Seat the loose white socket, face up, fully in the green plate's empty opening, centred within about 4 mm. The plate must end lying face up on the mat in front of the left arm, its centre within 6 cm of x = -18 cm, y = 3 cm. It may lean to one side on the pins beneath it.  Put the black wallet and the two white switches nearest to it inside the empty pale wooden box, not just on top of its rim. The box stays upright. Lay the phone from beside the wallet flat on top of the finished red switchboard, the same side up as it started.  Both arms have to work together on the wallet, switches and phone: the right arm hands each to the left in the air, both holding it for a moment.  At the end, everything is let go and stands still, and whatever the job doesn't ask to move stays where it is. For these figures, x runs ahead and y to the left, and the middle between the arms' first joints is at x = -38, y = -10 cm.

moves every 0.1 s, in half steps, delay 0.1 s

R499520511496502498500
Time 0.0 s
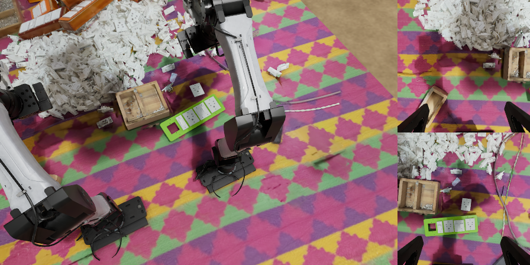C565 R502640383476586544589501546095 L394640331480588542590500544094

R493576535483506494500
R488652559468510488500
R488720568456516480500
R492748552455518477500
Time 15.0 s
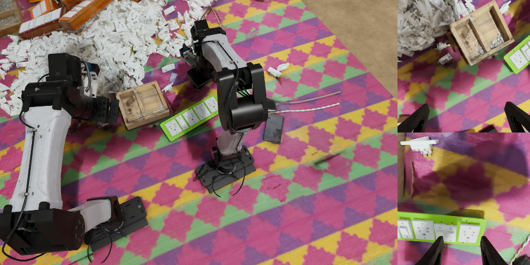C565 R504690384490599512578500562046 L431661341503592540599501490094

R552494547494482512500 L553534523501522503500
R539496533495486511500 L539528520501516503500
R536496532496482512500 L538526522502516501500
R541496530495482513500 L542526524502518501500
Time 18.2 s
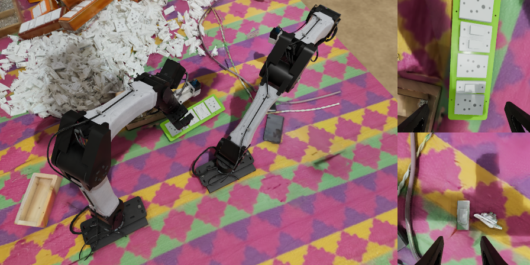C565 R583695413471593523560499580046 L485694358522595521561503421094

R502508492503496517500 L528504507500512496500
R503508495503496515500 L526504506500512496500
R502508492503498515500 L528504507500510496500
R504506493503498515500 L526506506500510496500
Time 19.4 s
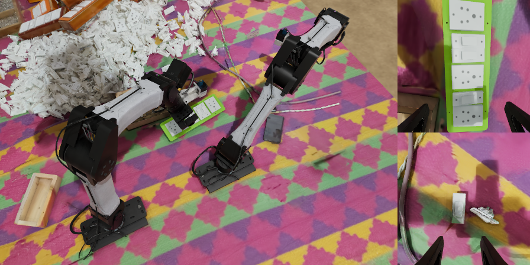C565 R587696412467591525558499581046 L489696360525595520556503417094

R496500498
hold
hold
hold
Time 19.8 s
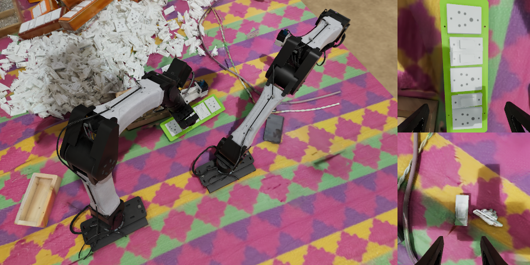C565 R586696411464590525559501581046 L490696360526595519554502416094

hold
R486518506501504498488 L503508504
R474534511501508498488 L508516506
R469550516501508498493 L512522508
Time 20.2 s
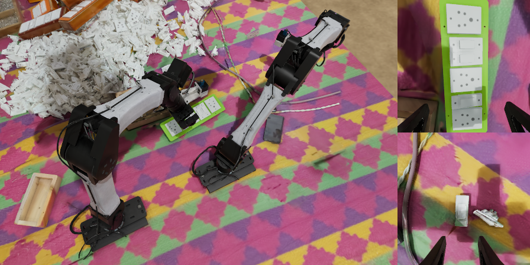C565 R585699411463590524559503581038 L490697360526595519554502416094

R474538529506506492500 L515524510
R488514537513504488500 L517522511
R497500532513504488500 L517520511503496499500
R500496522509502491500 L516528513
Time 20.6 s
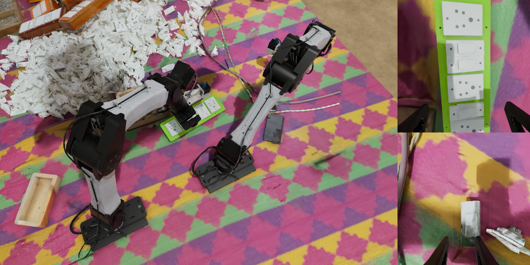C565 R580708412461589523560506579034 L492701361526595518554502416094

R498492517506502492500 L513532514
R496492512505502494500 L510536512
R495494509505502496500 L505536507
R494492508505502496500 L504530505
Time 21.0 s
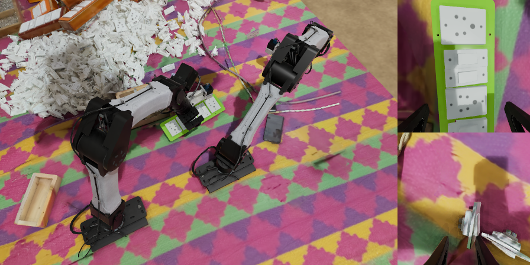C565 R581710413463590524561504579034 L495705363527594519554502416094

R495488509505502496500 L500526500
R494490508505502496500 L498526499
R494492508 L496528498
R492494507 L496532495
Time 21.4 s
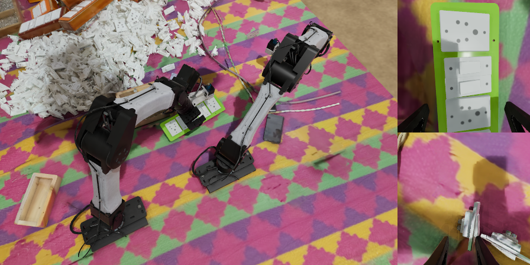C565 R581710414463589525561503579034 L497707364528594520554502416094

R490496506 L496532495
R489496503 L495526493
R489494503 L493520492498496504500
R489492503 L491516491498496504500
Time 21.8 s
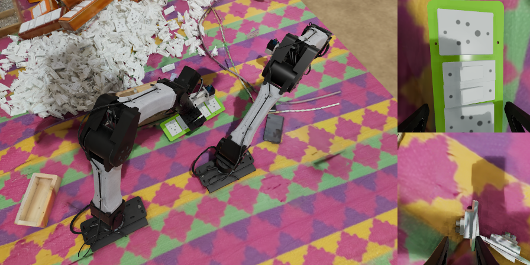C565 R581711414464589527562502579034 L497710365528594521554502416094

R490490502 L489516490497496505500
R492490503 L489516490495496504500
R492490503 L489514490495496504500
R497492501 L489514490497496505500
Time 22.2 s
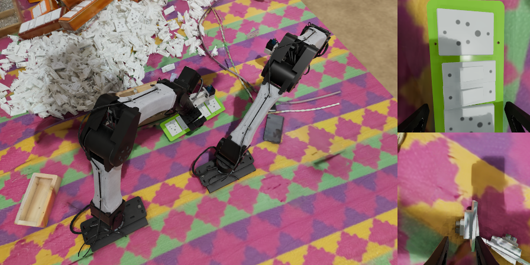C565 R580711415464589527562502579034 L497710365528594521554502416094

R503492499 L490510493
R507492499 L495506497
R509492500
R509494500
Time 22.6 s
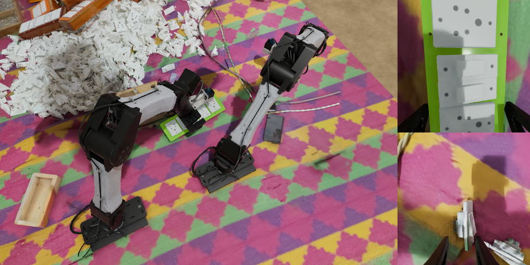C565 R578710415464589526561502579034 L496712364526595520555502417094

R506494501
R506498501
R504500500
hold
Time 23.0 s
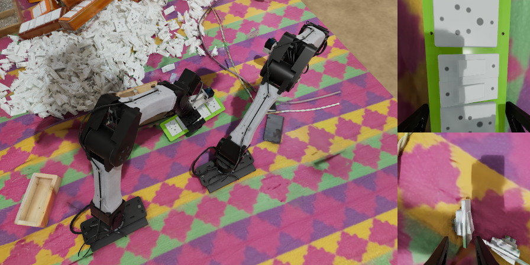C565 R579710415465590526561501579034 L496712364525595520555503417094

hold
R498468504500490500500
R496434507500480500500
R497438505500482500500
R491472495495488504500
R478518477487492509500
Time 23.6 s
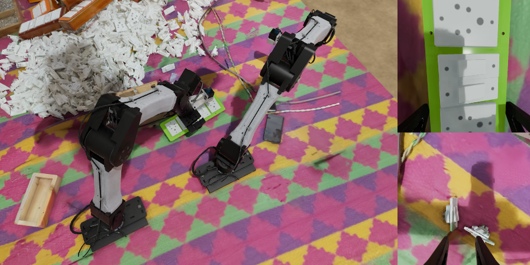C565 R582699418468590530558494582034 L496712364525595520555503417094

R480524481488494510500
R486524488490496506500
R487524491492496507500
R490524493493496505500
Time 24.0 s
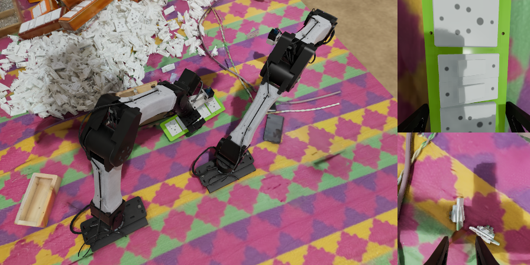C565 R581699416466590527556497583034 L496712364525595520555503417094

R491522495493498505500
R494518499495498504500
R497508501
hold
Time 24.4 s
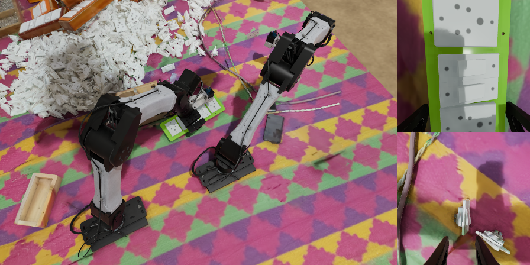C565 R579702415463590523555502583034 L496712364525595520555503417094

R504494505
R504494505
R503494504
hold
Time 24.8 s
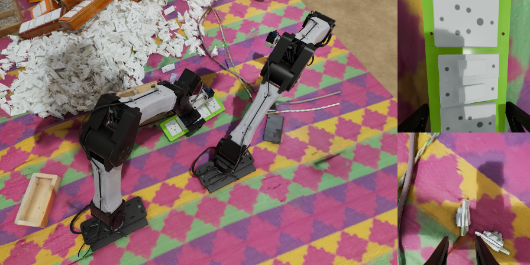C565 R579702416463590523555501584034 L496712364525595520555503417094

hold
hold
R495508502500504500520
R488520505500506500520
R483534507500506500511
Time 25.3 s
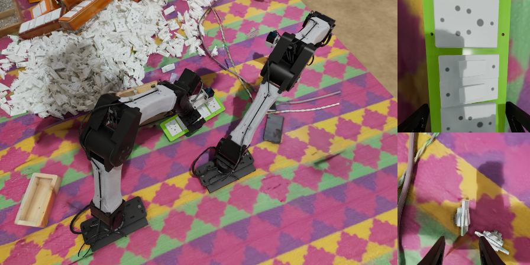C565 R579702416463590523555502583048 L496712364525595520555503417094

R480534512
R486526518506504496500
R493518519507504495500
R496514516506504496500
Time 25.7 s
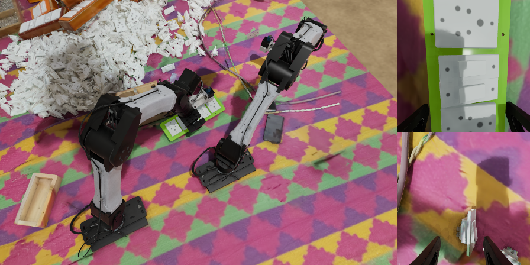C565 R575709416462590521556504583053 L496712364525595520555503417094

R500504513506504496500
R498504513506502496500
R495508509
R493512510
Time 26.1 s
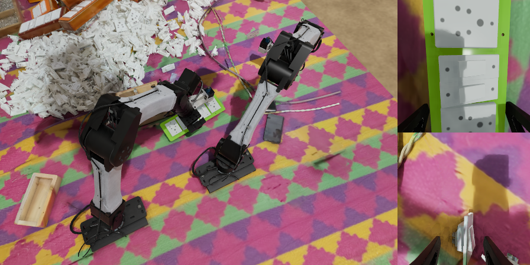C565 R575711417463590523556502583053 L496712364525595520555503417094

R493512510
R494510508
R495506504
R496504503
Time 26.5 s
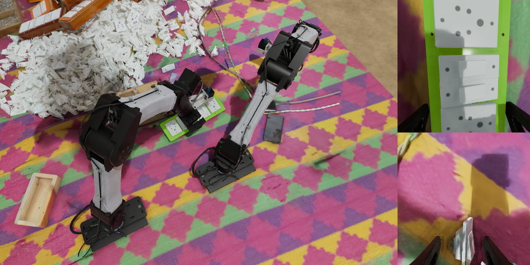C565 R575713418463590524556501583053 L496712364525595520555503417094

R496502503
hold
hold
hold
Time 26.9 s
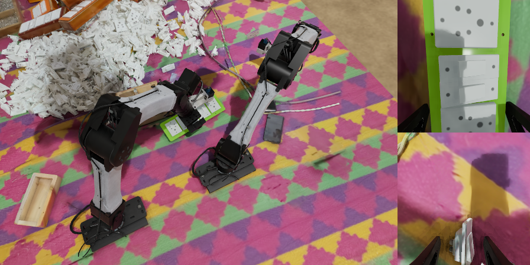C565 R574713418463590524556501583053 L496712364525595520555503417094

hold
R501494503
R502494501
R502494501
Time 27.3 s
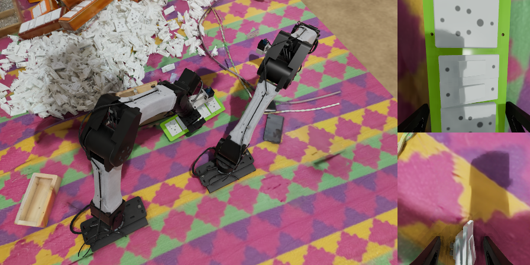C565 R574714418463590524557501582053 L496712364525595520555503417094

R502494501
R502492501
R502494501
R502494501
R500494500
R500494500
R502494501
R502496501
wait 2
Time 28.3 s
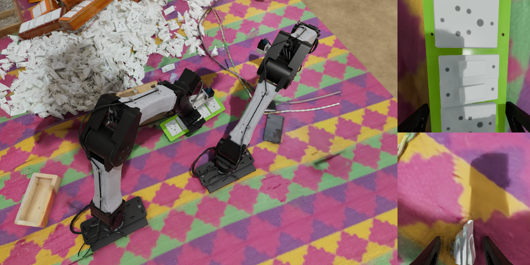C565 R574713418464590524557501582053 L496712364525595520555503417094

R502498501500500500461 L500500500500500500471
R500498500500500500461 L501500498500500500471
R500498500500500500480 L500500500500500500484
R502498501500500500487 L500500500500500500486
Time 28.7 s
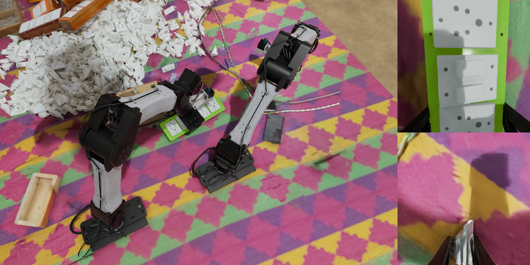C565 R574713418464590524557501582029 L496712364525595520555503417080

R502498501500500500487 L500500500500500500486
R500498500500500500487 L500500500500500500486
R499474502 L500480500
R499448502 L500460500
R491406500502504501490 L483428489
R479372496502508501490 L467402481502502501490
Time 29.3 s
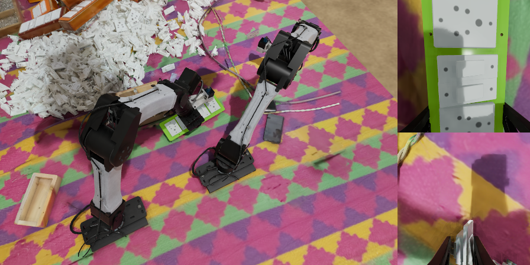C565 R574710419464590525557500582029 L496711363524595518555502417080

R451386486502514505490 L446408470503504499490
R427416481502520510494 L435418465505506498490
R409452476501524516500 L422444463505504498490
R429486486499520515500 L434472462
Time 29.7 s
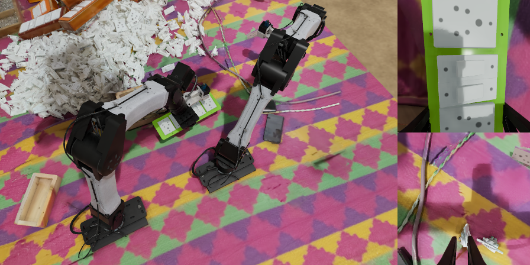C565 R568691417465589531562497579015 L489701359524595518554502416080

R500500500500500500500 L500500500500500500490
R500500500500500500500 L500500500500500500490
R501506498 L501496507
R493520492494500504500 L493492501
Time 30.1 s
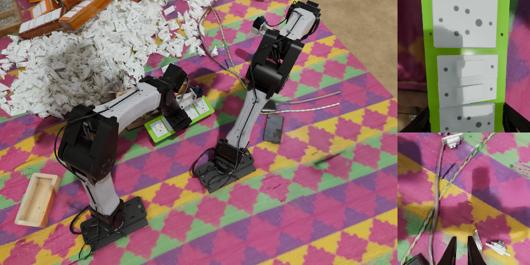C565 R562686416465587534564497577015 L485701357522596516554502416080

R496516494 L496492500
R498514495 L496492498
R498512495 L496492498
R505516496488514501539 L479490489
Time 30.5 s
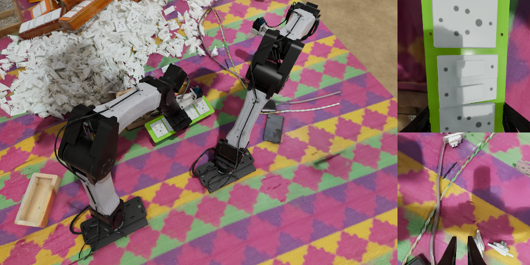C565 R562687415464587533564498577015 L485701357522596516554502416080

R512518499482530500539 L462490478503502499490
R518520500477542497520 L448484474
R523524503475548496500 L447474477506504496490
R526524506477552493500 L451474477507506495490
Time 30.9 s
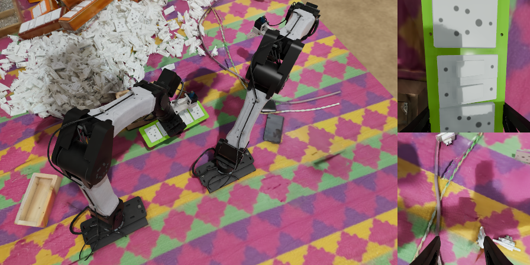C565 R563688415467589531574504568054 L479703352520597514554501416080

R529522510478554491500 L453478474505506496490
R530524511478556491500 L453482469503508495490
R530524511480556490500 L453484469503508495490
R532522512480556490500 L451484468503508495490
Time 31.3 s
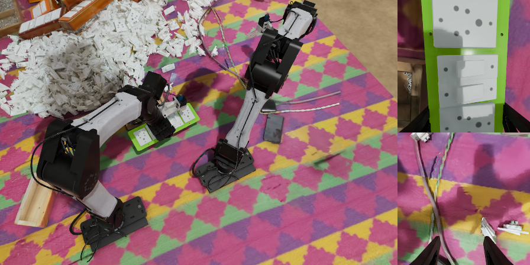C565 R565689415475592529588509547054 L470701348521597515553501415080

R534524513483556489500 L452486466503508495490
R536524514486558488500 L453486465503508495490
R537524516487558486500 L454488463501508494490
R537526515488558487500 L454488463501508494490
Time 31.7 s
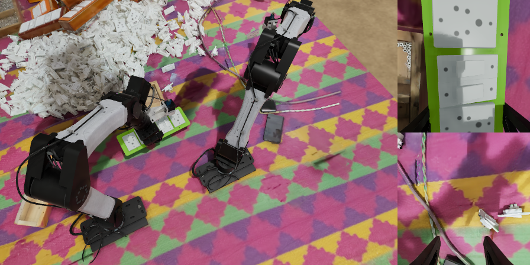C565 R568690415485595527597510521054 L462700344522596515552501415080

R536526514488558487500 L456488464501510494490
R536528514491560487500 L456488462501510494490
R536530514491560487500 L457490460501510494490
R536532514494560486500 L456490459501510494490
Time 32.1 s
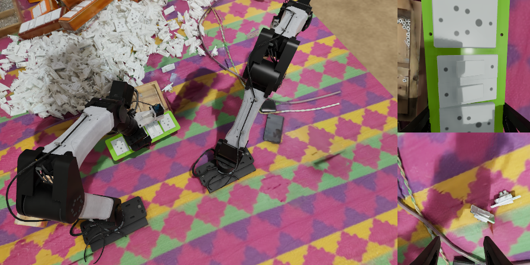C565 R571691416495597525600507494054 L453699339523596515551501414080

R536532514496560487500 L457492458501510494490
R537534512496560487500 L458492459504510493490
R536532514498560486500 L459494457502512492490
R536532514501560485500 L461496458502512492490
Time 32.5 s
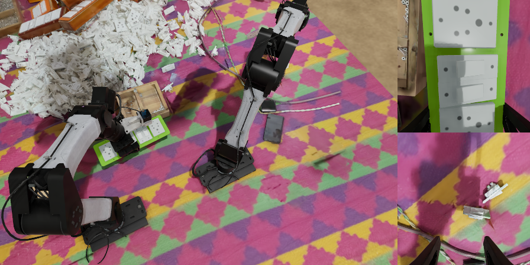C565 R573692417505597524594503467054 L444698334524596516551502414080

R536534514501560485500 L460496459502512492490
R537532515504560484500 L463502459505512491490
R539528516505560482500 L465506458505512491490
R539532516506560483500 L476520463505512491490
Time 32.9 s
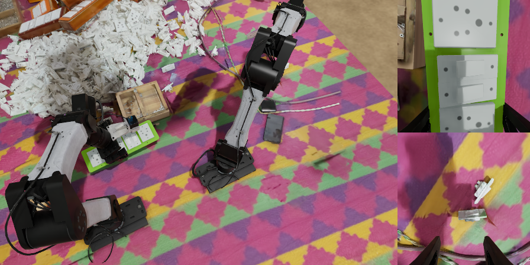C565 R576694418514596522582501442054 L436699329525595517550502413080

R537532515506558483500 L486530470505512491490
R534530513505544485500 L498524481505512491490
R532530512504538484500 L505522496506508492490
R530530511503534486500 L509520505505506494490
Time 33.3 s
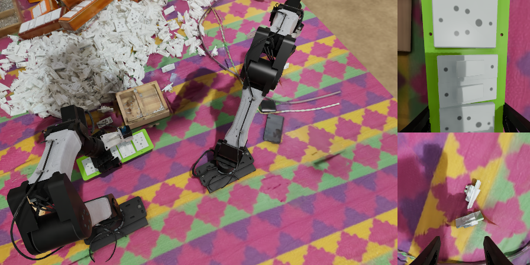C565 R578695419523595521566501425054 L432703324527595516547501412080

R529530510503532486500 L509526505504504493490
R527530509502528487500 L510526503502502492490
R523530507500522487500 L510518503504502493490
R524528510502522487500 L508516502504502493490
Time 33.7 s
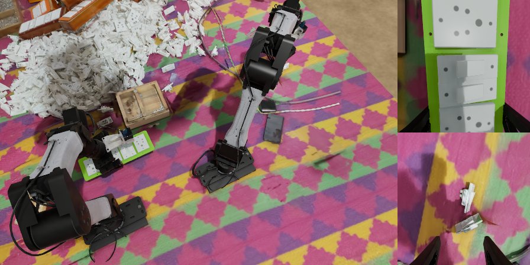C565 R580695420528594520555502417054 L432707324528595517546502411080

R524530510503526486500 L509516500504502493490
R526530511503528486500 L509518500501502494490
R527530509503530486500 L510520498499500493490
R525528508502522487500 L509514500501500494490
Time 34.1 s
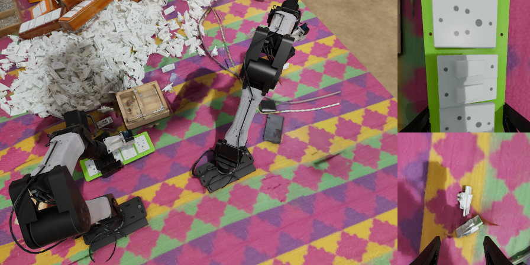C565 R581696420532593520546503411054 L432709324528594518546503411080

R521526506499516488500 L509508500501500494490
R520526506497510487500 L510502498501500494490
R517524506497506489500 L510502498499500493490
R517524506497504489500 L511502497499502493490
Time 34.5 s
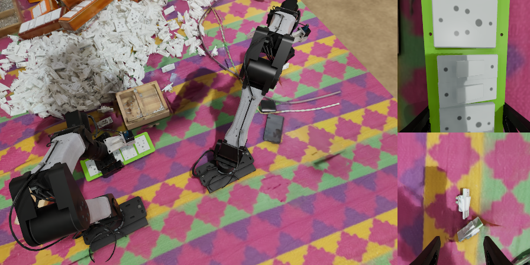C565 R582696420534592519540504409054 L431710325527594518546504411080

R517524506497504489500 L511502497499502493490
R513522505496504491500 L509500496499500493490
R510514503496502494500 L506500496
R506504501 L505502496
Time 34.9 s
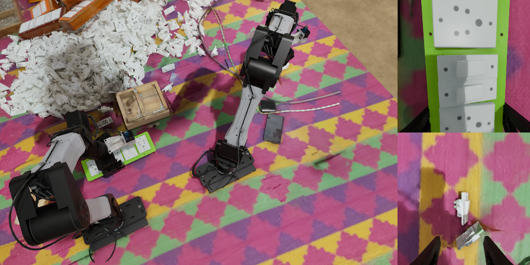C565 R583699421537591517539501408054 L432710325529594518546503411080

R504496502 L502502496
R502496501
hold
hold
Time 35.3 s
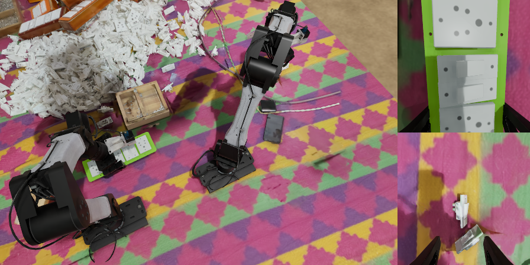C565 R584700421538591516539500408054 L433711324531593518546502411080

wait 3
R512512511500498500500
R526526520499498497500 L500504500
R526526520
R526532520
R527526514
R530524515 L499502502
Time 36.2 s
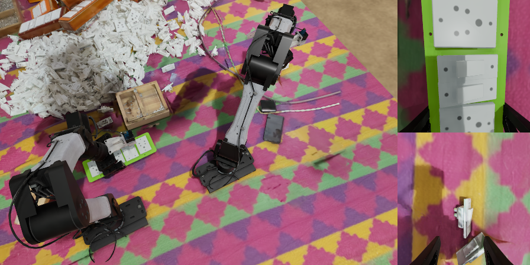C565 R585705423538591515540499408054 L433711324531594517546501411080

R529524513
R526520511
R521514511 L499502502
R520512510
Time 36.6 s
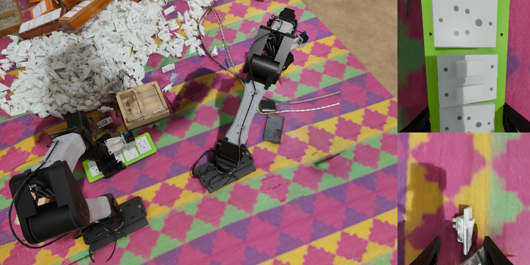C565 R587709424538591515540499408054 L433711324531594517546501411080

R520514510
R521516508
R521518508 L500502500
R519510507
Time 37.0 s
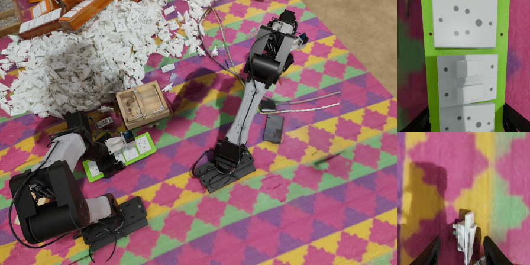C565 R589712425539591516540499408054 L433711324531593518546502411080

R516502508
R514498507
R512498506
R512498506
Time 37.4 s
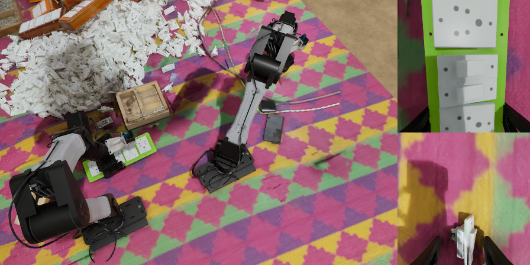C565 R589713425539591516540499408054 L433712324531593518546502411080

R512498506
R511498505
R505500503
hold
